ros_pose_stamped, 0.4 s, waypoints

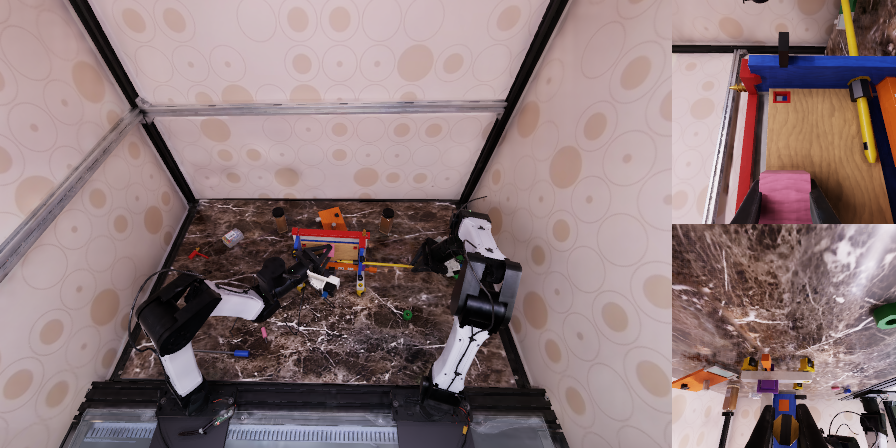R 355 -301 113, 4 56 -83, -100 7 -1, 14. L 360 -30 183, 67 -75 1, 0 0 -100, 30. Camera -121 -72 885, 64 2 -77, 2 -100 -1
right_pose: {position: {x: 0.3549, y: -0.3013, z: 0.1133}, orientation: {x: -0.654, y: 0.697, z: 0.199, w: 0.217}}
right_gripper: {position: 0.0144}
left_pose: {position: {x: 0.3600, y: -0.0303, z: 0.1826}, orientation: {x: -0.252, y: 0.659, z: -0.662, w: 0.253}}
left_gripper: {position: 0.0299}

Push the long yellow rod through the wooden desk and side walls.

right_pose: {position: {x: 0.3550, y: -0.2828, z: 0.1179}, orientation: {x: -0.655, y: 0.693, z: 0.192, w: 0.229}}
right_gripper: {position: 0.0124}
left_pose: {position: {x: 0.3598, y: -0.0304, z: 0.1827}, orientation: {x: -0.252, y: 0.659, z: -0.663, w: 0.253}}
left_gripper: {position: 0.0000}
